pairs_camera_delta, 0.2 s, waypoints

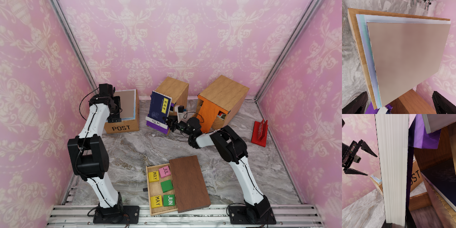R -35 21 963, -87 -43 25, 43 -37 82, 11. L -300 -18 923, -6 10 99, -9 -99 9, 90. Camera 885, 0 -63 -77

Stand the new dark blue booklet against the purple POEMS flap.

R: grip=+23 | L: position x=-1 y=+19 z=+23 rotation rx=-0.2 ry=-0.6 rz=+0.0 grip=+1
